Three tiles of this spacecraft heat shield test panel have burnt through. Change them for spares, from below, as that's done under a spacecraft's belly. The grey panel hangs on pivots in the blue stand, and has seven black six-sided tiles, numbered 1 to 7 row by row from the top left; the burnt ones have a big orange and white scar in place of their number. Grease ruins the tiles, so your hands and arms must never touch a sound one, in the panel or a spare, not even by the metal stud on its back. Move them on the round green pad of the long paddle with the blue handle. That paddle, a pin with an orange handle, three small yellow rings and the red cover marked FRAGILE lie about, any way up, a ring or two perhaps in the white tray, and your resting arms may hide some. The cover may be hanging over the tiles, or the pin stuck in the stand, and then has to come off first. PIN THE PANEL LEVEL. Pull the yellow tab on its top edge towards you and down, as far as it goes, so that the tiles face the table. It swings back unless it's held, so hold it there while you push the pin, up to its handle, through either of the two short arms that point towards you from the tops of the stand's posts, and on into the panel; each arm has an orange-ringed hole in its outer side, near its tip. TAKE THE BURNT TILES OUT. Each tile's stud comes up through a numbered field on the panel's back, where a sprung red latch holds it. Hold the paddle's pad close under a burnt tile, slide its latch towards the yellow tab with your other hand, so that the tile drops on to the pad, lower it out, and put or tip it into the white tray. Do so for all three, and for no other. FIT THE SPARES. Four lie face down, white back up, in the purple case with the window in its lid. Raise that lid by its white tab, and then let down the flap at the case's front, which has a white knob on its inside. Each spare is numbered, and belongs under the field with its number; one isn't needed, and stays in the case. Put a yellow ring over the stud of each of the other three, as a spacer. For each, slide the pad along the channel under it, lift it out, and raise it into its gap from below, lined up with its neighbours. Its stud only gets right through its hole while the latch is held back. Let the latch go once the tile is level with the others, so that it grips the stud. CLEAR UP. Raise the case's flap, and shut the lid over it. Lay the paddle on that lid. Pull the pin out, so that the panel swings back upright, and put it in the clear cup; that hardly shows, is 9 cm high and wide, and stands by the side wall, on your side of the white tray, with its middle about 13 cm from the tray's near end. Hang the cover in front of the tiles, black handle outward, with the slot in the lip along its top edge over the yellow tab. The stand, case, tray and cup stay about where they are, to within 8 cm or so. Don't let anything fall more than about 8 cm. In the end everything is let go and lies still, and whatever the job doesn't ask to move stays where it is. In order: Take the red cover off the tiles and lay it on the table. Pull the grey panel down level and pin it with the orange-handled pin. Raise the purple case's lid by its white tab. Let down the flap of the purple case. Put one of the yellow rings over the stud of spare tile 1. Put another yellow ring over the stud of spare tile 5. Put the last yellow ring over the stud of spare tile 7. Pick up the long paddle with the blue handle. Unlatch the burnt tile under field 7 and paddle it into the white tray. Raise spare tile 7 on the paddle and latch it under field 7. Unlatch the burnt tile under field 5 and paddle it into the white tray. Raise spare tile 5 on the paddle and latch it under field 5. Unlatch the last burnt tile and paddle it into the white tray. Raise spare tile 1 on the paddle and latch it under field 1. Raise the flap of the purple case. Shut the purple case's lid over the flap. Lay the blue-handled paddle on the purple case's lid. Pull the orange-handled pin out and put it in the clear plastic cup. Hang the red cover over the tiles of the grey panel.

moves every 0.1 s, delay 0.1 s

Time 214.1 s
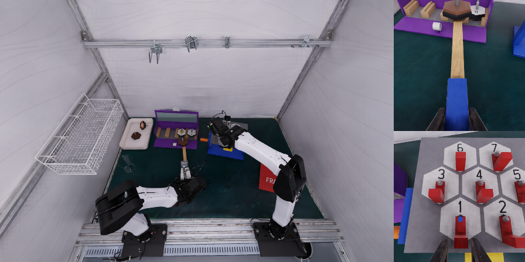C549 R537672389516575564597498477025 L484700355490548587599497513020

R501502499 L458499510493494503490
R501502499 L460499510493494503490
R500502499 L460499510494494502490
L461498511495494501490
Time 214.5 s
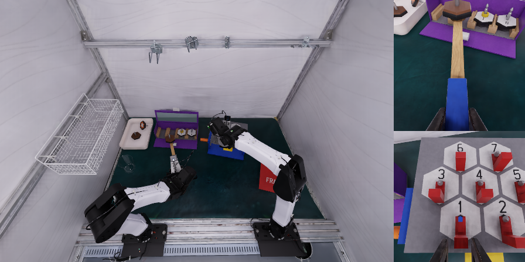C549 R537672389516575564597499477025 L470697361478550584596498526020

L463497512495494500490
L464497512496495500490
L466495514497495499490
L467492516498496498490
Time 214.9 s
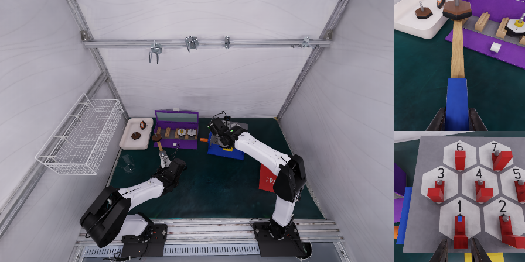C549 R537673389516576563597498477025 L455697366466552579592500540020

L482491513
L484489517501500497490
L481489520501499497490
L473489525501497497490
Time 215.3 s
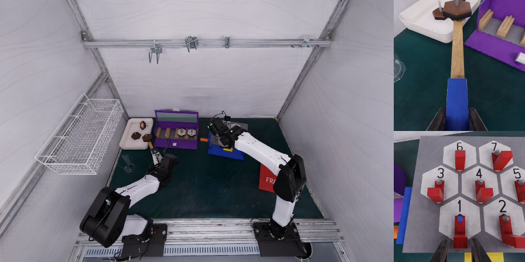C549 R537673389516576563597498477025 L444696369459554574588501548020

L481492520
L483497519501500498490
L479499519500499498490
L473499523501498498490
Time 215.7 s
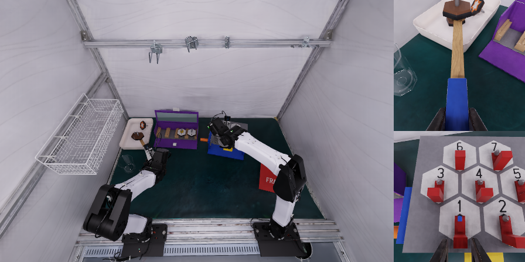C549 R537673389516576563597498477025 L434696374453554570583501555020

L471500520499497500490
L478500516498499501490
L484501513498500501490
L489500511498502501490
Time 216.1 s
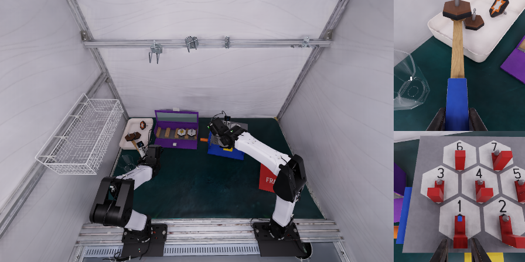C549 R537673389516576563597498477025 L423698377446556563578505563020

L491498510493503504490
L493497509489504507490
L496496507490504507490
L497498502486505510490
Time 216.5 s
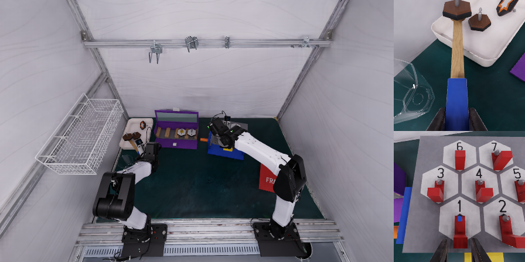C549 R537673389516576563597498477025 L420698380443557559577512563020

L498500498482506512490
L499498499478506515490
L498497498477507516490
L499497497476507517490
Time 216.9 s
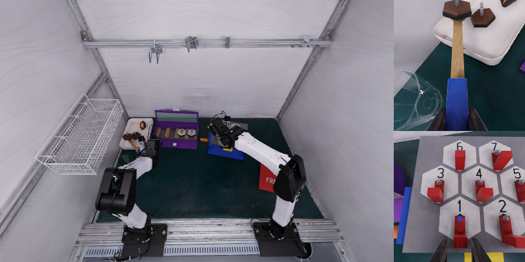C549 R537673389516576563597498477025 L418698381438559553577529557020

L499498495475507517490
L498498495475506517490
L498498495475506517490
L499498496480505513490
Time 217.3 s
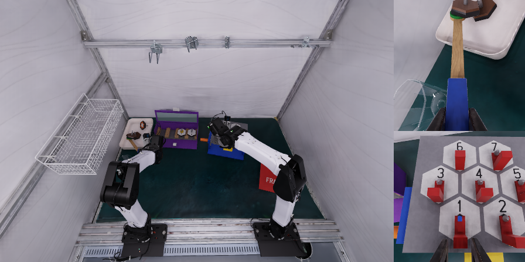C549 R537673389516576563597498477025 L418697382432558544573551545020

L501499498485504509490
L501501497489503505490
L501501496492503503490
L501502495493502502490
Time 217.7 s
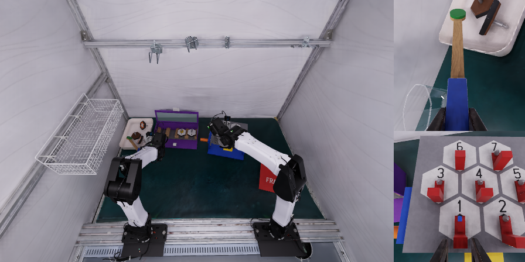C549 R537673389516576563597498477025 L418697383428557540569561538020

L501501495494502502490
L502501496495502501490
L502501497495502501490
L502501497496502501490
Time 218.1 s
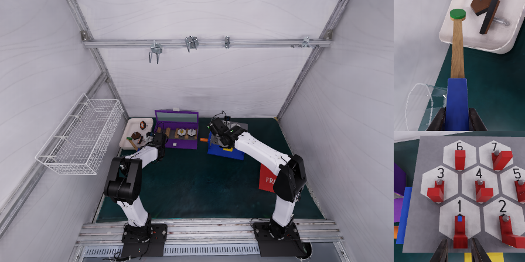C549 R537673389516576563597498477025 L418697382428557539569563536020

L501501498
hold
hold
hold
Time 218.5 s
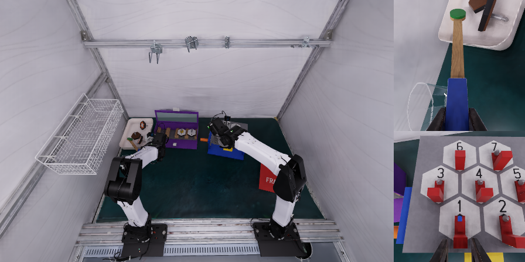C549 R537673389516576563597498477025 L418697382428557538569565533020

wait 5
L501499501506499496490
L502498502511497493490
L502495499518496490490
L503492496523495487490
L507488494526497485490
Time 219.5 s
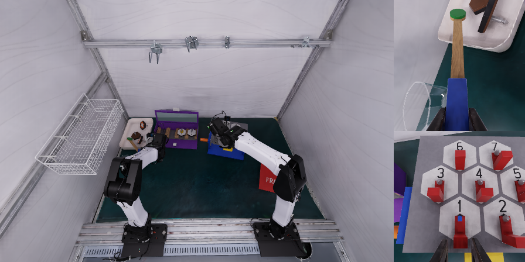C549 R537673389516576563597498477025 L418698381429557540570561538020

L512485497528499484490
L522487496524506486490
L532490494520512488490
L540493493518516488490
